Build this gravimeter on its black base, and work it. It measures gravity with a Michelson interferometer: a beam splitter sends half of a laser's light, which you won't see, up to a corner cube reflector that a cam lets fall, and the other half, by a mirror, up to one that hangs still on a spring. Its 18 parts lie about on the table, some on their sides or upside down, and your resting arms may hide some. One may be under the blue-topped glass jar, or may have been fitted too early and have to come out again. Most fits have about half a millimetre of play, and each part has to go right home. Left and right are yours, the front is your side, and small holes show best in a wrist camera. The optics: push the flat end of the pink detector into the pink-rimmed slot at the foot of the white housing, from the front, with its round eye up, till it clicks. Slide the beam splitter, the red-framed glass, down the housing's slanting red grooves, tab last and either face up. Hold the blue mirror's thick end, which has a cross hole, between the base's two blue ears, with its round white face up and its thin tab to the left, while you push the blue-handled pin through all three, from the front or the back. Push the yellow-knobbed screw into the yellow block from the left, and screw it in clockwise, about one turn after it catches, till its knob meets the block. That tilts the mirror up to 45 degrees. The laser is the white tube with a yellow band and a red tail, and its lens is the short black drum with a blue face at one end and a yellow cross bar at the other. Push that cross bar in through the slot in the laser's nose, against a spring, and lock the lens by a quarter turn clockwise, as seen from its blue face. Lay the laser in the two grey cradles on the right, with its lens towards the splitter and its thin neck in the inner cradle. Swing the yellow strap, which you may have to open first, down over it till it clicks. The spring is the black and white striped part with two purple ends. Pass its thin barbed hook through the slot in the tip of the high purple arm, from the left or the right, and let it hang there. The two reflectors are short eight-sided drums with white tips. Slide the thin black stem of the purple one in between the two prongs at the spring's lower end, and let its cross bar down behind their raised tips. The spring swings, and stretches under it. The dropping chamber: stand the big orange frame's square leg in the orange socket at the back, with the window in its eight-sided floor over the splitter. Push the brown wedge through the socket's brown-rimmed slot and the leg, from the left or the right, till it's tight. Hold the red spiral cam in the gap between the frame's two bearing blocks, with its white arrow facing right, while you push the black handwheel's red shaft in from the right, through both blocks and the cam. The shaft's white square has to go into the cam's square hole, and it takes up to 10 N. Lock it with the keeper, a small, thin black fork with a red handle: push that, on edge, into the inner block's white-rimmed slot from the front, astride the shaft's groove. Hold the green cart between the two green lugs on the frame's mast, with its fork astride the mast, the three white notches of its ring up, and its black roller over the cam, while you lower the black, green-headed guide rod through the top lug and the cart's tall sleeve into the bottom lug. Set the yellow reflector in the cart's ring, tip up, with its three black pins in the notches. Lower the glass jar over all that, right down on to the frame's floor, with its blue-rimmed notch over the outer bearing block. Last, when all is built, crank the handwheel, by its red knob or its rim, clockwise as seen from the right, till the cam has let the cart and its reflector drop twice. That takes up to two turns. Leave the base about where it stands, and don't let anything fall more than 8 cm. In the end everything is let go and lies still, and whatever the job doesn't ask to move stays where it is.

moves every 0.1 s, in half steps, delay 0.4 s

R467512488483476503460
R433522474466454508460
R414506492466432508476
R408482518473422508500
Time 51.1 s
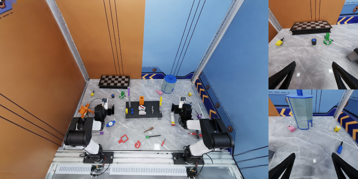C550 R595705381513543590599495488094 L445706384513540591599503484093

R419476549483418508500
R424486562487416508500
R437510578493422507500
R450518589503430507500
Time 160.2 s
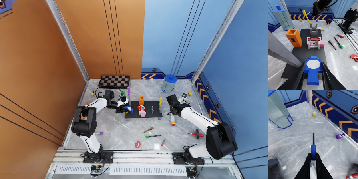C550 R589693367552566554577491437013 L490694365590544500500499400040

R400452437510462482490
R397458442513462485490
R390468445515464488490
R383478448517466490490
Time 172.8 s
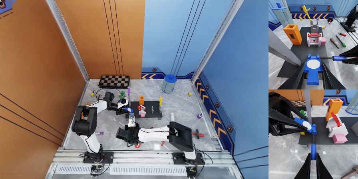C550 R495703344500552585600500500013 L490699365590543502502500400040

L503492499
L503492499
L503494499
L503494499
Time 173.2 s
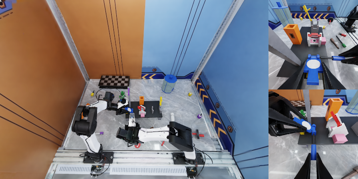C550 R495703345500552585600500500013 L490699365590543502503499400040

L503494499
L503494499
L502494501
hold
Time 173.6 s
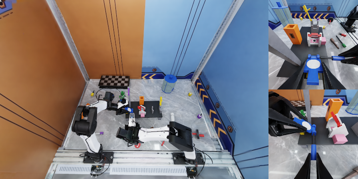C550 R495703345500552586600500500013 L490699365590543502502499400040

hold
hold
R501498503
R501498503
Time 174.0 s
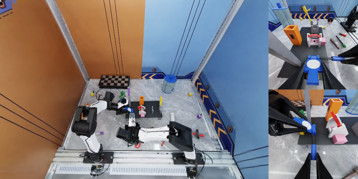C550 R495703345500552586600499500013 L490699365590543502502500400040

R501498506497500501490
R499498504
hold
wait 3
R498498503
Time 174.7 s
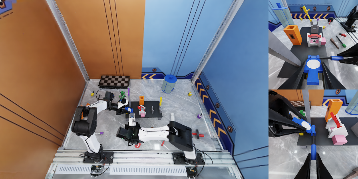C550 R496703346501552586600499500013 L490699365590543502502500400040

R498498506
R498498511
R498498513
R499498516
R499500519
R499500516
R499498516
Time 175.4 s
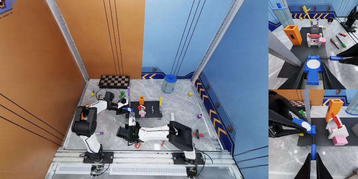C550 R495703346500552586600499500013 L490698365590543502502500400040

R499500519
R500500517
R500500517
R500500517
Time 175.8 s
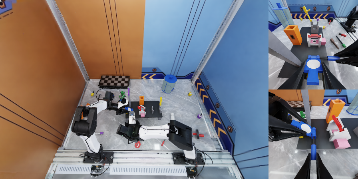C550 R495703349500552585600500500013 L490698365590543502502500400040

R499500519
R498500521
R499500523
R499500523
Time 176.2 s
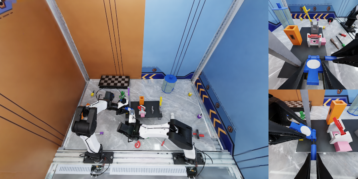C550 R495703351499553585600500501013 L490698365590543502502500400040

R499500526
R498500528
R498500528
R498500528
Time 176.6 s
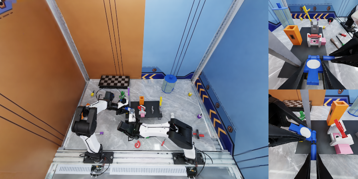C550 R495703353499554584600499502013 L490698365590543502502500400040

R500500500500500500490
hold
hold
hold
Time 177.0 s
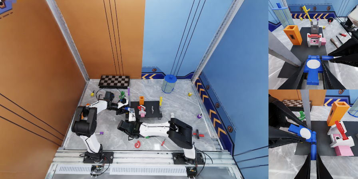C550 R495703353499554584600498502013 L490698365590543502502500400040

L496502499500502486514
L493506500499502473509
L494506498500502471508
L491518499497500483500
L494520498496498495500
L496518499
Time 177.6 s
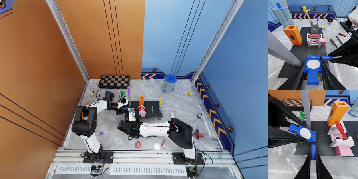C550 R495703353499554584600498503013 L490697365591541502501501400045

L494522498496496502500
L492526497495496504500
L492524497495496504500
L494518501495498504500
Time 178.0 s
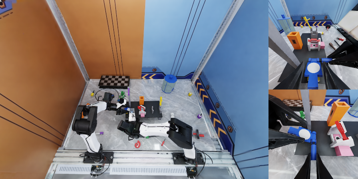C550 R495703353499554584600498503013 L490696365595530501500502400048

L496512502
L497508501
hold
hold
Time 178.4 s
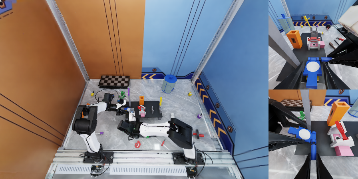C550 R495703353499554584600498503013 L490698365595530501501501400048

hold
hold
L499498504
L499496504
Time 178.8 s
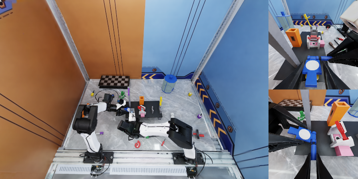C550 R495703353499554584600498503013 L490699365595530501501499400048

L499496504
R498500499502502501490
R497498498504506505490
R501496503507508504490
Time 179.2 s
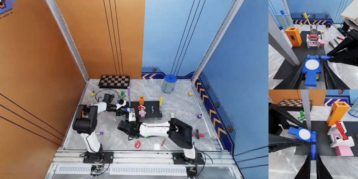C550 R495703353499554584600498503013 L489699365595531501501499400048

R503494509507508504490
R505492513506508502490
R506492516507508500490
R507490522509508501490
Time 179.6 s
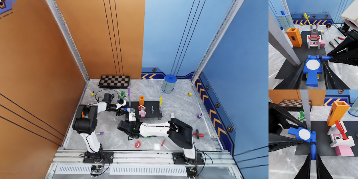C550 R495703353499554584600499502013 L489699365595531501501499400048

R509488526509510501490
R510488528509510501490
R509488530509510501490
R508488534509510501490
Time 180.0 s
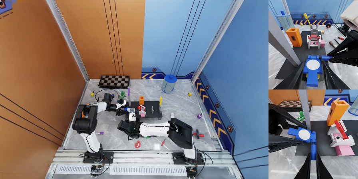C550 R495703353499554584600501501013 L489699365595531501501500400048

R509488537509508501490
R509488540509508501490
R509488540509510501490
R508488539511510502490
R505488535511508502490
R505488532509508501490
R501492527508506503490
R499494523506504502490
R498498518
R498498518504504501490
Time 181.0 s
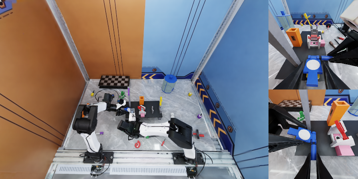C550 R495703353499554584600500501013 L489699365595531501501500400048

R497500515504502501490
R495502511503502499490
R497502512
R497502512
R497502512
R497502512
R497502512
R497502512
R497502512
R495502511
R497502508
R497502501
R502500504504504501490
R506496509504506501490
R508496510504506501490
R510494514507508500490
R512492518507508500490
R513488523509510501490
R513488523509510501490
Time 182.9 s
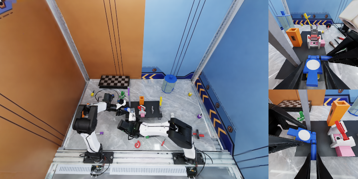C550 R495703354499554584600500501013 L489699365595531501501500400048

R514486529509512501490
R516484533512512501490
R515484534512512501490
R516484537512512501490
R515484539512512501490
R515484539510512499490
R516484537510512499490
R517484536511510498490
R515484534511510498490
R513484531510510499490
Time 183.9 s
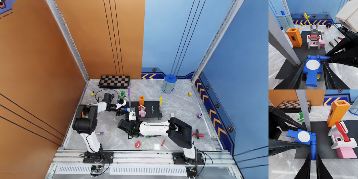C550 R495703355499554584600502500013 L489699365595531501501500400048

R511486527510508499490
R509488523508508498490
R507492519507506497490
R504494515505504496490
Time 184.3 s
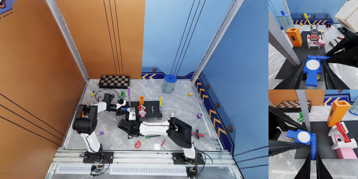C550 R495703355499554584600502500013 L489699365595531501501500400048

R502498511505502496490
R503500507503502495490
R501502503502500494490
R501502503
R501502503
R501502503
R501502503
R501502503
R501502503
R501502503
R501502503
R501502503503500499514 L478494500
